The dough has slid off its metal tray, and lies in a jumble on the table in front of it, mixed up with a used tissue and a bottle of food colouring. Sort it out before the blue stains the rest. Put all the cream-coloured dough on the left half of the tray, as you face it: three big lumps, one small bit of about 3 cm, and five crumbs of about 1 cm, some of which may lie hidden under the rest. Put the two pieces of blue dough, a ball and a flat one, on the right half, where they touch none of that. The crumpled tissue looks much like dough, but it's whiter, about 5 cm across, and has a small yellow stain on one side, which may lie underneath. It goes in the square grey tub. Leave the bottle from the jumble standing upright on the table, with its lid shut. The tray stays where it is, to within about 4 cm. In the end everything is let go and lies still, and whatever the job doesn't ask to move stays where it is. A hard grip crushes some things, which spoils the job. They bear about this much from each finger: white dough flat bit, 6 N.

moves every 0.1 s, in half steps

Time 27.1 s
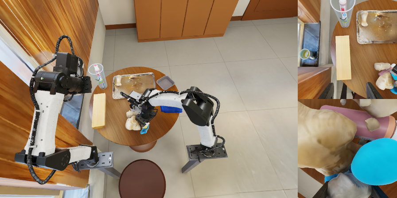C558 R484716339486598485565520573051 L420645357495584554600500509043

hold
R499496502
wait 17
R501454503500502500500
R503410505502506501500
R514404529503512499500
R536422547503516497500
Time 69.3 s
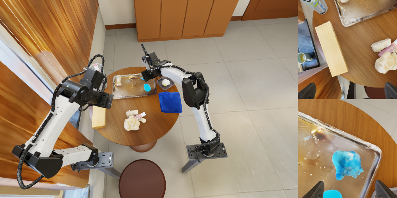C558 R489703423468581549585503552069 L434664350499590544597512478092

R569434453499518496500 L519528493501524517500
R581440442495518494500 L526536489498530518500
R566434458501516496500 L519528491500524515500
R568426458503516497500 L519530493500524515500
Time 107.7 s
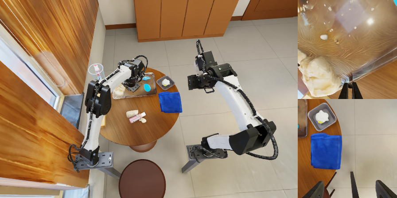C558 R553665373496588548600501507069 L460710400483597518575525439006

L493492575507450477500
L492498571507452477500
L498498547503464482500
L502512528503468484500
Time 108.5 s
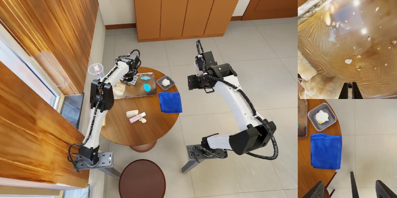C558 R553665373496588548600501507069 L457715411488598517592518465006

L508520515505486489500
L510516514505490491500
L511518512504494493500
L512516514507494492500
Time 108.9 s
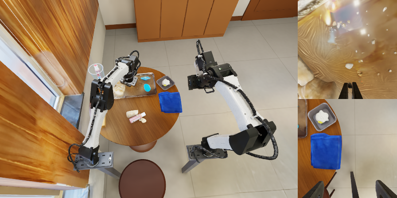C558 R553665373496588548600501507069 L456717412488598517593517468006

L513520512506494494500
L511520512504494493500
L512506514507496492500
L512504514507496492500
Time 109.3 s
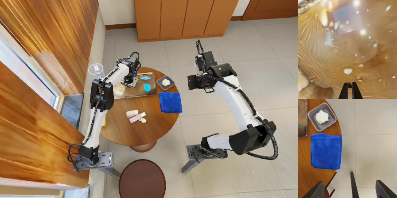C558 R553665373496588548600501507069 L456720412488598517593517469006

L511502512504496493500
L513496512504496493500
L513494512506496494500
L512494514506496494500
L510494514506496494500
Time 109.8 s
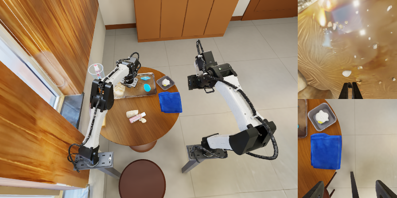C558 R553665373496588548600501507069 L457721412489598517594516469006

L509494511504498495500
L506494508
L505496506
L501498503
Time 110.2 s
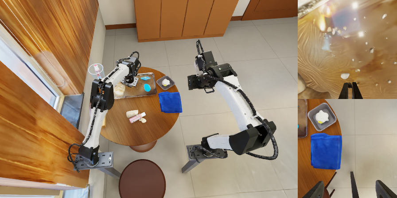C558 R553665373496588548600501507069 L458720413491598518594515470006

hold
hold
L500498500500500500518
L500500500500500500518
L500500500500500500511
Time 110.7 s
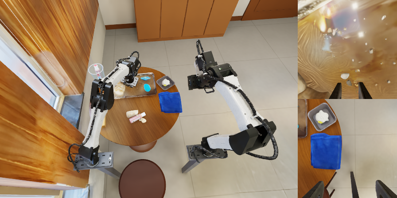C558 R553665373496588548600501507069 L458720413491598519594515470023

hold
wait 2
L503478499500504500500
L503456497500506500500
L506436481499522497500
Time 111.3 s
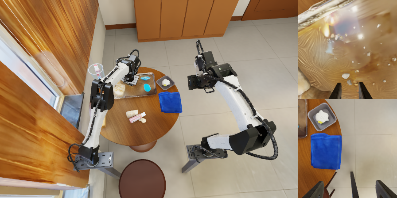C558 R553665373496588548600501507069 L459717415492597521595514470023

L506428460495536496500
L502438425493550496500
L503432404495556494500
L506436399503560490500
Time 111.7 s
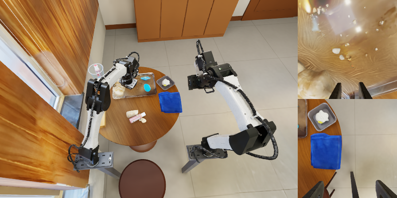C558 R553665373496588548600501507069 L457714403496599514588510453023

L516444415511560487500
L519458418511562485500
L526468418511564485500
L527470414511564485500
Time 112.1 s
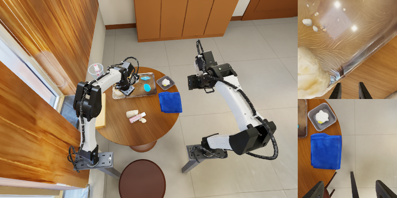C558 R553665373496588548600501507069 L457712389505599512574505433023

L527470412511564485500
L526468412511564485500
L524470411509564484500
L520472437508550488500
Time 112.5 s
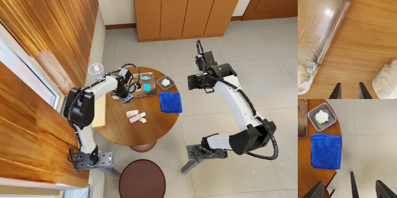C558 R553665373496588548600501507069 L458711376513599510555502416023

L519476439508546488500
L519480441508544488500
L513484431505542489500
L514478448505536489500
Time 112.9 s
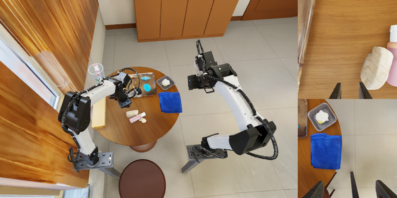C558 R553665373496588548600501507069 L459711368518598508541500409023

L516482457507530490500
L514488461507526492500
L514494456504524493500
L514492461504522493500
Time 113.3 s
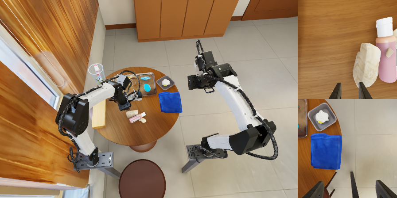C558 R553665373496588548600501507069 L460712365520598506533499406023

L513490466504522493500
L513488466506520494500
L511488466507520492500
L511488466505520491500
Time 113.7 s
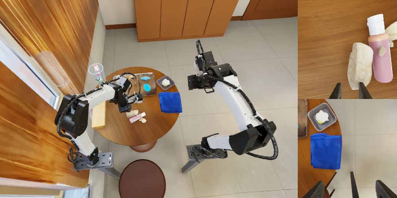C558 R553665373496588548600501507069 L460713362521598505529499404023

L511486472504516493500
L511484478504514493500
L508484480504512493500
L508484480504512495500
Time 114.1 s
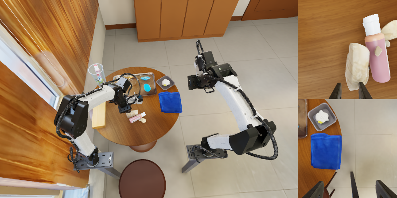C558 R553665373496588548600501507069 L461713361522597505527499404023

L507484479504510495500
L507486479504510495500
L505486483504508495500
L503492490503506497500
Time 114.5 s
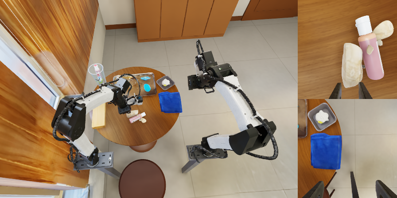C558 R553665373496588548600501507069 L461711359524597506523500403023

L501498496
hold
hold
hold
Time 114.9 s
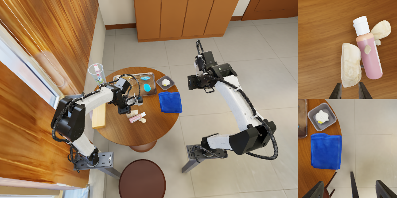C558 R553665373496588548600501507069 L461711359525597506522501402023

L500502500500500500526
L500502500500500500526
L500500500500500500514
hold
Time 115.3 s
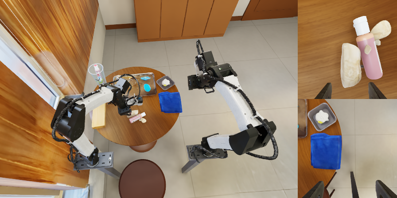C558 R553665373496588548600501507069 L461711359525597506522501402049

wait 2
L502506501
L504512501
L506516502
L506520502
L506524502
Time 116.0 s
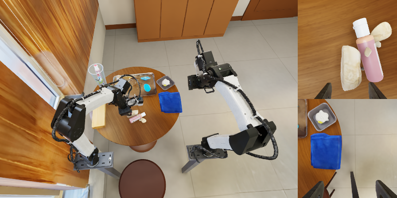C558 R553665373496588548600501507069 L462712359526596507521502402049

L506528502
L506532502
L506534502495496503500
L504538501494496505500
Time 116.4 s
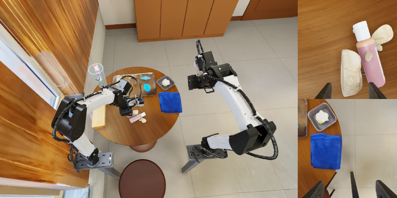C558 R553665373496588548600501507069 L464713359526596508520503402049

L504540501492496504500
L502538501492494504500
L499532502494494505500
L498528499495494503500
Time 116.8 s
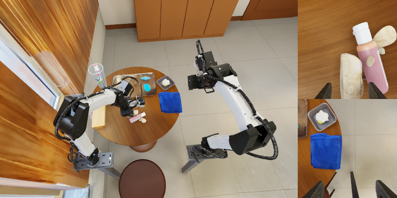C558 R553665373496588548600501507069 L464716359526596508519503402049

L496524499495494503500
L496522499492494504500
L496520499492494504500
L496520501492494504500
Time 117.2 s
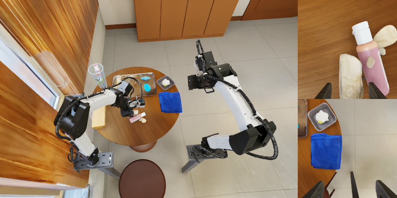C558 R553665373496588548600501507069 L464717359526596507520502402049

L497514501495494503500
L497506503
L499500504
L499500504
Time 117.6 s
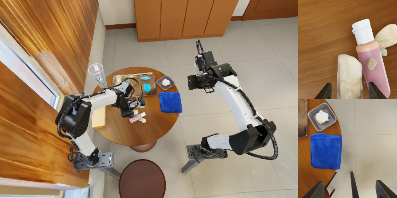C558 R553665373496588548600501507069 L464718359525597506521500402049

L499500504
L499500504
L499500504
L499500504
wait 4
L499498502502500501495
L499498502502500501495
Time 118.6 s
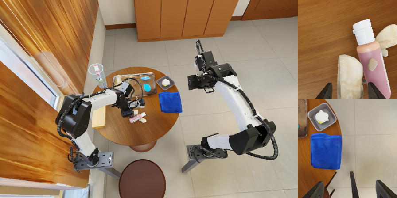C558 R553665373496588548600501507069 L464719359525597506522500402046

L499498502502500501494
L499498502500500500494
L499498502500500500494
L499498502500500500494
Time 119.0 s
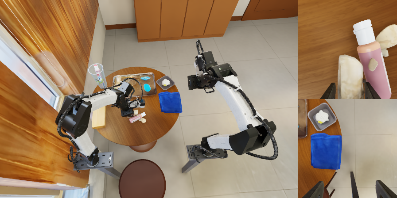C558 R553665373496588548600501507069 L464719359525597506522500402038

L500498500500500500494
L500498500500500500494
L500498500500500500494
L500498500500500500494
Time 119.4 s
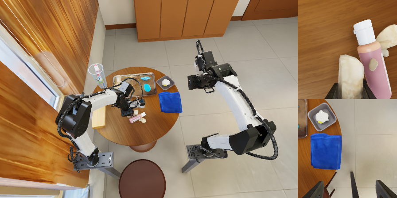C558 R553665373496588548600501507069 L464719359525597506522500402030

L500500500500500500494
L500500500500500500494
L500500500500500500494
L500500500500500500494
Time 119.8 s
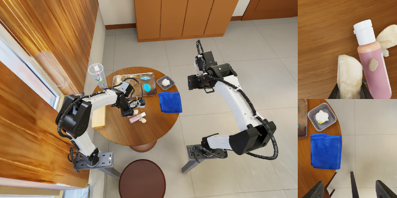C558 R553665373496588548600501507069 L464719359525597506522501402024

L500500500500500500494
L500500500500500500494
L500500500500500500494
L500500500500500500495
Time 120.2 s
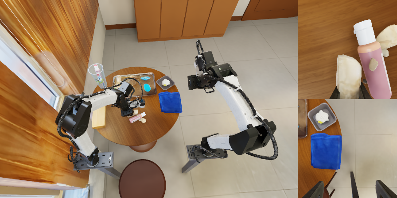C558 R553665373496588548600501507069 L464719359525597506522501402022

L500500500500500500495
L500500500500500500507
hold
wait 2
L500458500500494500500
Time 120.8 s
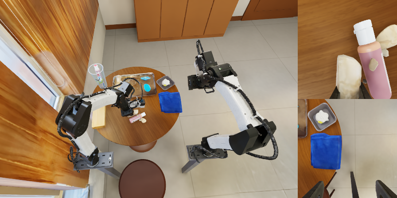C558 R553665373496588548600501507069 L464718359525597506522501402022

L500416500500490500500
L494398519499474497500
L486396531499460496500
L477426545497452495500
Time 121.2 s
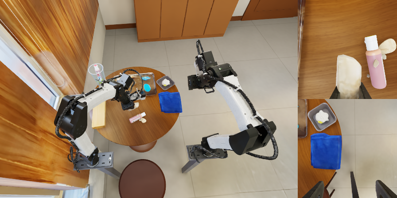C558 R553665373496588548600501507069 L466705366527596511532502405022

L468456557495446496500
L470478541494458498500
L474498549492458500500
L476508555490458499500
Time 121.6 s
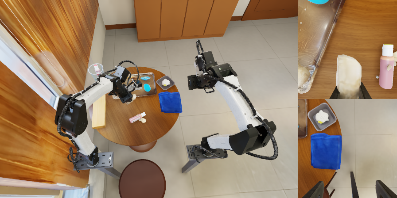C558 R553665373496588548600501507069 L463701375526595517552501415022

L480508550492464498500
L479502560495460496500
L479498567497456495500
L484498558499464496500
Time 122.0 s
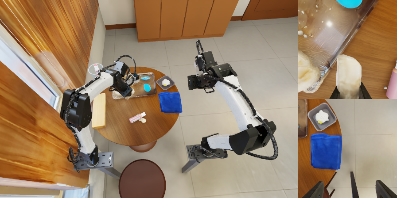C558 R553665373496588548600501507069 L460701385524595519567498426022

L479502560497460497500
L478502569497456497500
L483500562499464497500
L478502562499460497500
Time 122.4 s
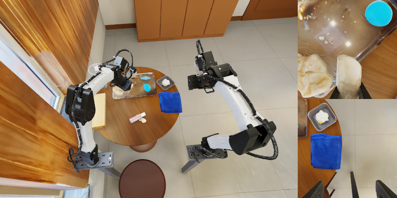C558 R553665373496588548600501507069 L459701395522595524579497439022

L475502566497456497500
L480502557497464497500
L476504562497460497500
L474506563495456496500
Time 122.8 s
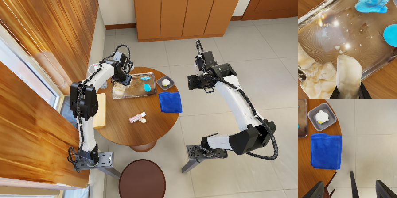C558 R553665373496588548600501507069 L457700406520594528589495454022

L479504554497462497500
L475506559495458496500
L471508560493454496500
L475506553495462496500
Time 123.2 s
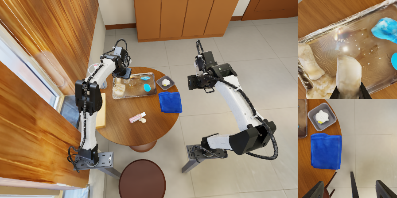C558 R553665373496588548600501507069 L456699417518593532595492471022

L471520554494458498500
L472530550492456498500
L477528547494462498500
L477544526494464498500
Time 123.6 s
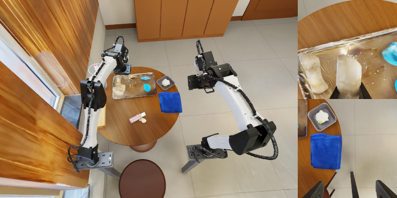C558 R553665373496588548600501507069 L454702426514593534599489488022

L478550510492468500500
L482552509494468500500
L486556512496472499500
L488554513498478499500
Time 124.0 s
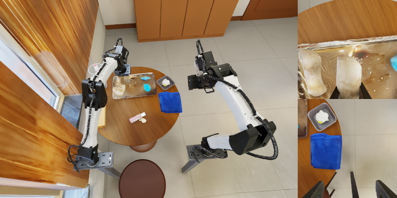C558 R553665373496588548600501507069 L452706426511594533599488501022

L488548511499484502500
L490542512501490503500
L491540510501492503500
L491542508501494503500
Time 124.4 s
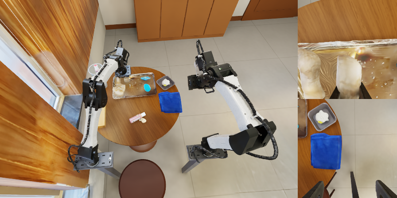C558 R553665373496588548600501507069 L452710427510594533599487505022

L494542506
L493540508
L493532508
L493524508
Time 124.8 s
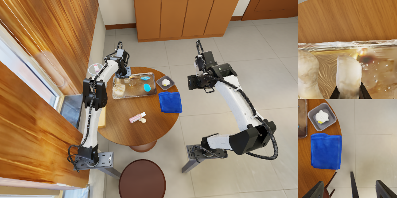C558 R553665373496588548600501507069 L452712427510594533599487506022

L494524506
L492524504
L492524504
L493524502
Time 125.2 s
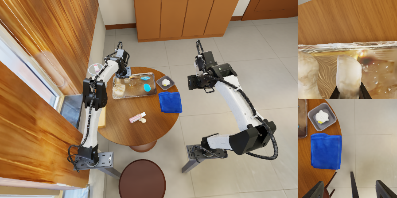C558 R553665373496588548600501507069 L452713428510594534599487506022

L493520502
L495514503
L497506503
hold
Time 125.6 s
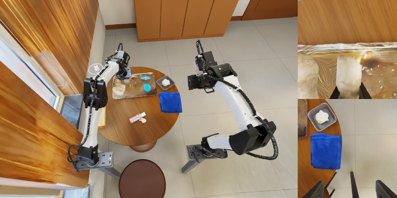C558 R553665373496588548600501507069 L451715428508594534599489507022

hold
hold
hold
hold
L499500497500500500520
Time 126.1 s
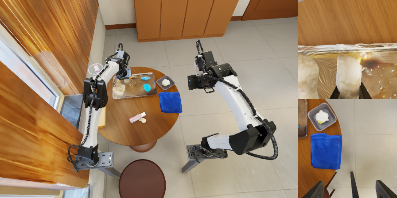C558 R553665373496588548600501507069 L451715428508594534599489507026

L499500497500500500520
L499498497500500500512
L499492502
L499492502
L499492502
L497470501500504500500
L494448500498508499500
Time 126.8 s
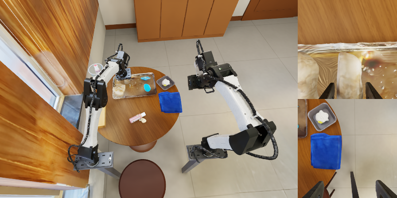C558 R553665373496588548600501507069 L451715428508594534599489507041

L497424484494522500500
L501418465489536501500
L513456424480548504500
L528482396474556502500
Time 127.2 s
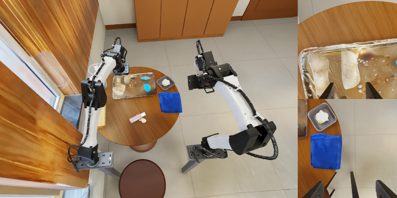C558 R553665373496588548600501507069 L449706426510595531600491497041

L530488405479546500500
L537472409484548497500
L548462412491550495500
L548462421494546494500
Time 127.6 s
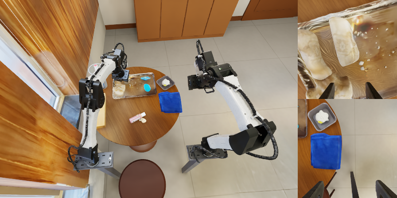C558 R553665373496588548600501507069 L451708414512597519598492480041

L552468414492548493500
L551472411492550493500
L543474421492544493500
L547472416492546491500
